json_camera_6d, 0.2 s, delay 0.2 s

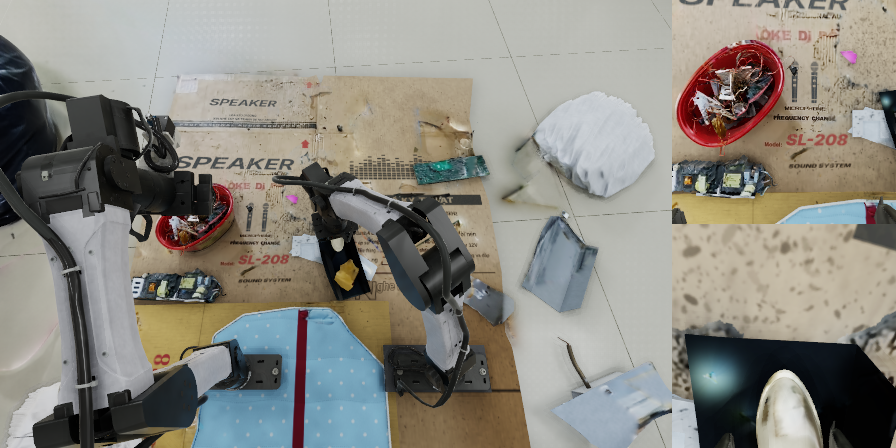R -5 24 871, -2 33 94, 97 -23 10, 45. L -261 -46 581, 1 -2 100, 100 -1 -1, 92. Camera 834, -1 -40 -92
{"right": {"position": [-0.005, 0.024, 0.871], "rotation": [-0.252, -0.916, 0.312, 0.968, -0.231, 0.101], "gripper": 0.045}, "left": {"position": [-0.261, -0.046, 0.581], "rotation": [-0.013, -1.000, -0.015, 1.000, -0.013, -0.007], "gripper": 0.092}}

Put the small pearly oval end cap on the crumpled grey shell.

{"right": {"position": [0.000, 0.035, 0.875], "rotation": [-0.261, -0.906, 0.332, 0.965, -0.242, 0.096], "gripper": 0.039}, "left": {"position": [-0.261, -0.046, 0.581], "rotation": [-0.013, -1.000, -0.016, 1.000, -0.013, -0.007], "gripper": 0.092}}
